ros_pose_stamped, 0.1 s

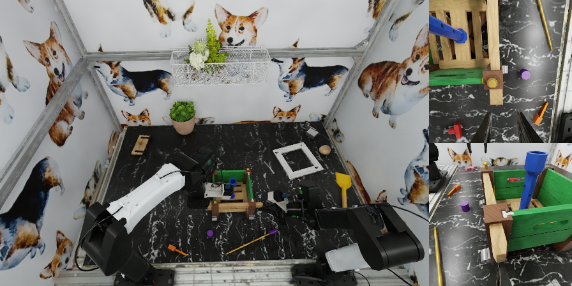R 218 -120 78, 19 93 -31, 98 -19 0, 0. L 212 94 157, -2 -22 -97, -100 3 1, 29. Camera -130 61 891, 64 -1 -76, -3 -100 -1
right_pose: {position: {x: 0.2182, y: -0.1199, z: 0.0780}, orientation: {x: -0.625, y: -0.515, z: -0.455, w: 0.371}}
right_gripper: {position: 0.0000}
left_pose: {position: {x: 0.2120, y: 0.0944, z: 0.1574}, orientation: {x: 0.694, y: -0.711, z: 0.074, w: 0.085}}
left_gripper: {position: 0.0288}

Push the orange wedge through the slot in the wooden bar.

right_pose: {position: {x: 0.2144, y: -0.1273, z: 0.0785}, orientation: {x: -0.626, y: -0.514, z: -0.451, w: 0.375}}
left_pose: {position: {x: 0.1761, y: 0.1084, z: 0.1577}, orientation: {x: 0.669, y: -0.741, z: 0.029, w: 0.044}}
left_gripper: {position: 0.0282}
